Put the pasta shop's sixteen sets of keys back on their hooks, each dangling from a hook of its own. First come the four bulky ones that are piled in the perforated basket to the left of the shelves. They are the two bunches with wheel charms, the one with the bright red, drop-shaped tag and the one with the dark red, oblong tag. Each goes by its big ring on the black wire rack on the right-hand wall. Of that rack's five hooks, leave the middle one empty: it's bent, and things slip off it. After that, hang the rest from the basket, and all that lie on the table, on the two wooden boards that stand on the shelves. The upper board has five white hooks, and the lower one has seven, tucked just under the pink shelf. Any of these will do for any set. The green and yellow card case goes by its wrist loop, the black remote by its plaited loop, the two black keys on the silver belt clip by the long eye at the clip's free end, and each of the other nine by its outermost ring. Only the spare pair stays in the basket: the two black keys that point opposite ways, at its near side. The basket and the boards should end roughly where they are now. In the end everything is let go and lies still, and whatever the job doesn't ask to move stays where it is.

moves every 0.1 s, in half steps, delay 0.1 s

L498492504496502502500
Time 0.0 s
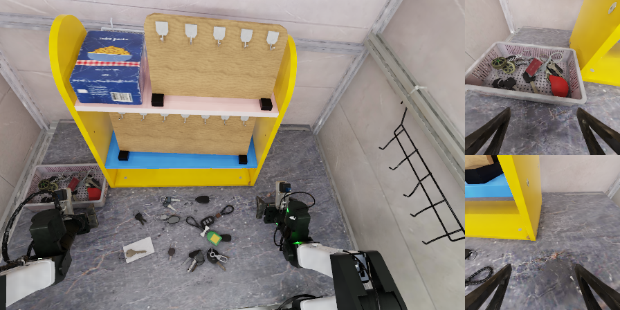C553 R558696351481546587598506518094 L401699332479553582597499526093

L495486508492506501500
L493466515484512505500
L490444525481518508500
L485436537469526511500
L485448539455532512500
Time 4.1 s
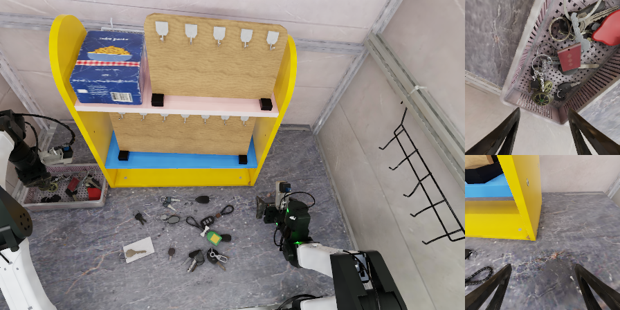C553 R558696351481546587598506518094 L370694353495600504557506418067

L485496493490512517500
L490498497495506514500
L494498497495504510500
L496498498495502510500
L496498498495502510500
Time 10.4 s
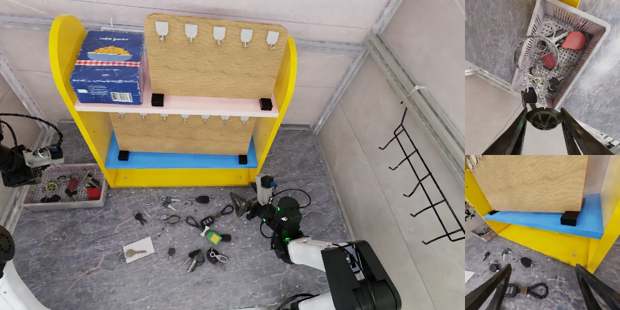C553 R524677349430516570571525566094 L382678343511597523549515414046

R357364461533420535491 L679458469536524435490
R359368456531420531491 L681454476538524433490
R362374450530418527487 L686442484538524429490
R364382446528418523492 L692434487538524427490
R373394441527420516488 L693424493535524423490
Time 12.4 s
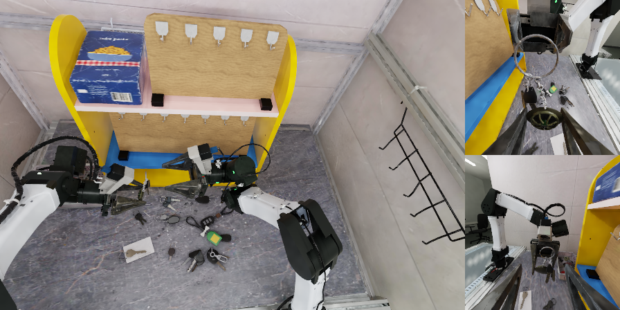C553 R473639331405483473473501596063 L462657326594530515517496402046

L504490496503502494490
L502496496
hold
hold
hold
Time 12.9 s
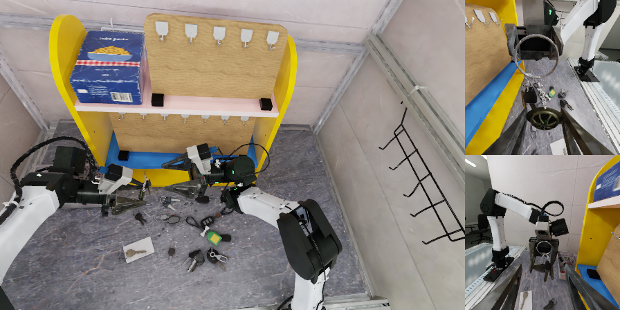C553 R473639331405483473472501596063 L462655326595527514516497401046

hold
hold
R486496497500502500500
R470494493500504500500
R457492492
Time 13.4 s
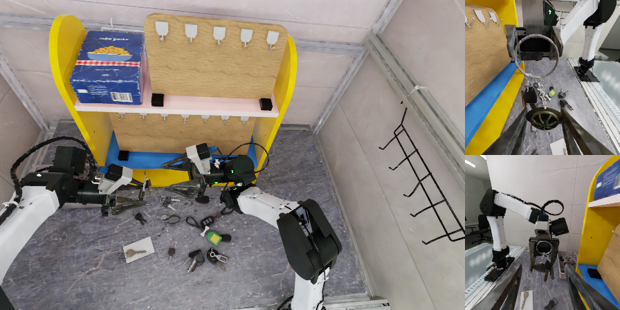C553 R472639330405484473472503596063 L462655326595527514516496401046

R452488494502508502500
R460490503502510502500
R467496507502512502500
R471498510502510502500
R473498510502510502500
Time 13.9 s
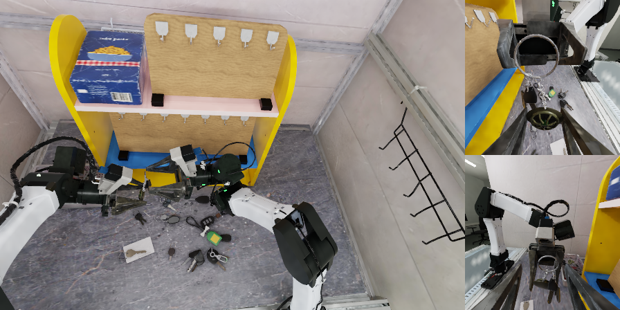C553 R463637327405484473472503596063 L462655326595527514516496401046

R475496508502508502500
R477494506502508502500
R485494507502506502500
R491496507502506502500
R497498510502506502500
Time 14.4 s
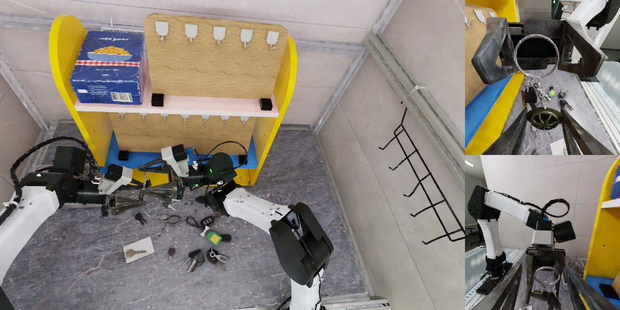C553 R459637327405484473472504596063 L462655326595527514516496401046

R499498510504506502500
R499498508504506502500
R499496508504506502500
R499496506504506502500
R500496504
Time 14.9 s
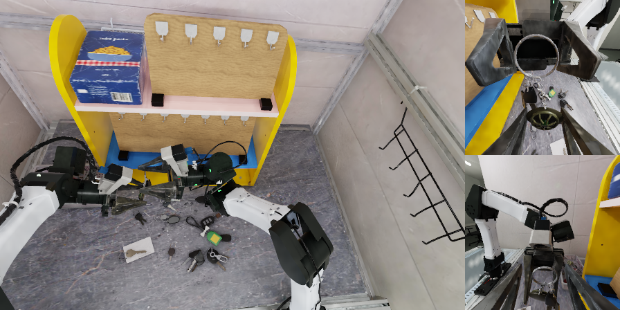C553 R459637327404484475474503597063 L462655326595527514516496401046

hold
hold
hold
hold
hold
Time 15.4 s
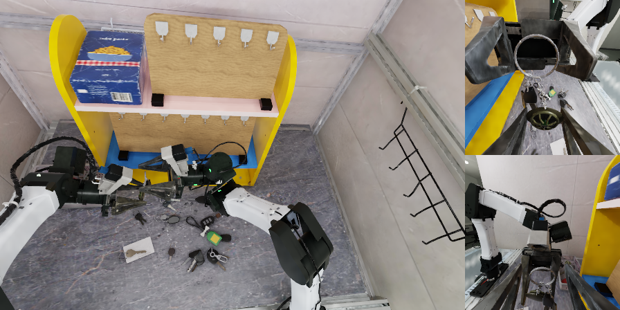C553 R459637328404484476476502597063 L462655326595528514516497401046

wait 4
R502498498500498500493
R502498498500498500493
R502498498500498500486
R502498498500498500486
R502498498500498500486
R502498498500498500486
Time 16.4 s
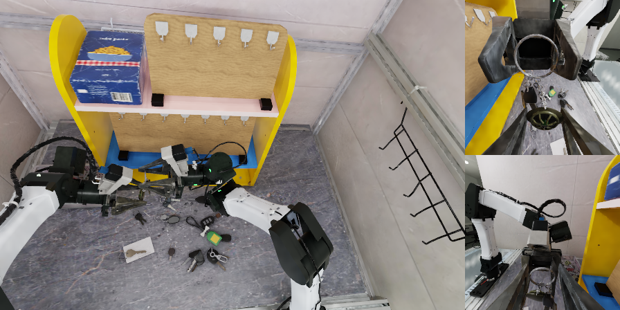C553 R459637328404484476476502597040 L462655326595528514516497401046

R502498498500498500486
R502498498500498500486
R500498500500500502486
R500498500500500502493
R500498500500500502493
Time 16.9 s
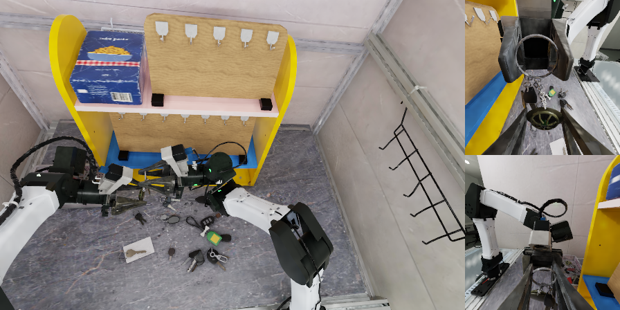C553 R459637328404484476475502597031 L462655326595528514516496401046

R500498500500500502493
hold
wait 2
L500500502502502500514
L500500502502502500512
L500500502502502500508
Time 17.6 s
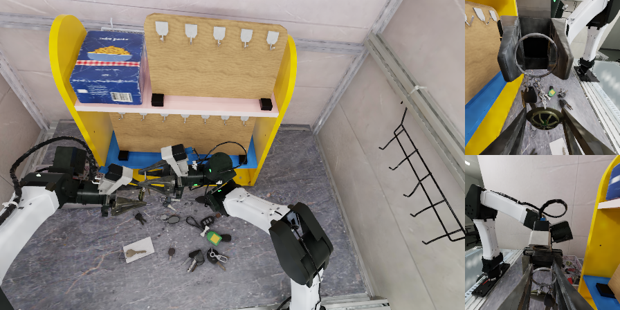C553 R459637327404484475475502597031 L462655325595528514516496401053

R500504502
R498508504 L500498504
R498508504 L499498506
R519510510 L490496503
R543514516498504498490 L478494502
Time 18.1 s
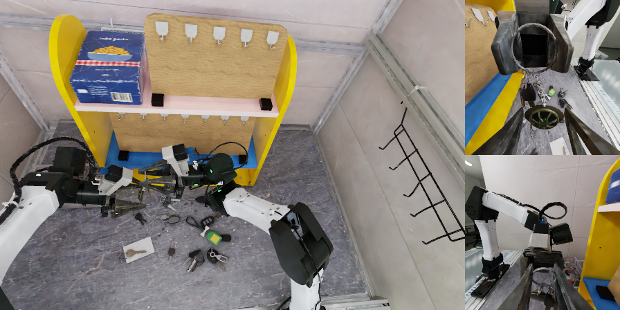C553 R459636327405483475475501597031 L462655325595528514515497401057

R560494523496520504490 L460490497
R575472533493538509490 L449486492
R589426536494564522490 L433494490494496501500
R601388541499582530490 L425500487490496503500
R620390547501596532490 L402534497479486516500
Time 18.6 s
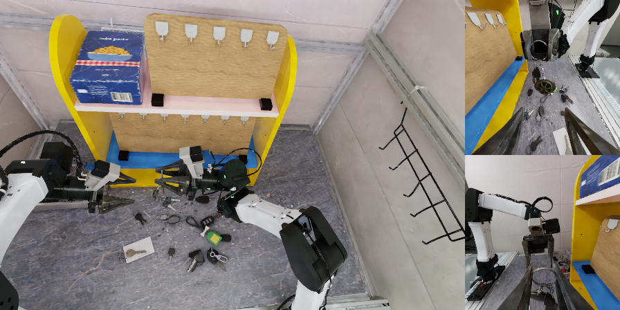C553 R470637332402481495493509599031 L453653327594530516517499401057

R638410556497602532490 L385568506467476529500
R657446562492608527490 L371594509456470540500
R669470563490610525490 L362604512450468546500
R681486564488610523490 L357604526448464548500
R691494565486610521490 L355604534444462545500
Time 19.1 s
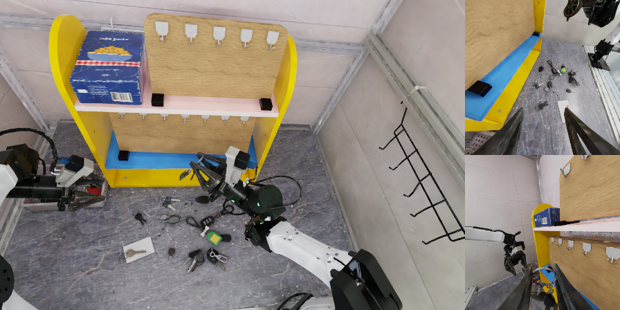C553 R497624339424466555553517583031 L426666333582551526538487408057

R699504565484610519490 L356602546446458543493
R704510560483610517490 L356600558448454542493
R704514556483610517490 L360596564452450540491
R702518550481608516490 L364592568457448538494
R701518546479606514490 L377582558463450535494
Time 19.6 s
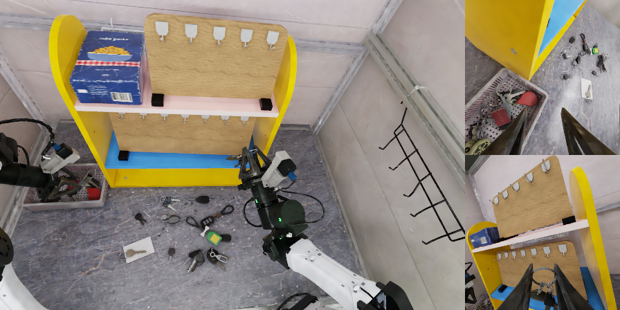C553 R532624351479467592589532532031 L401683346560575527563476426046

R699514539479606514490 L390572547469452531500
R694500535483604515490 L413556529476460524500
R688486532484604517490 L430542522482468519500
R680492534484602517490 L451528510487478513500
R674498529483602517490 L466520503489484509500
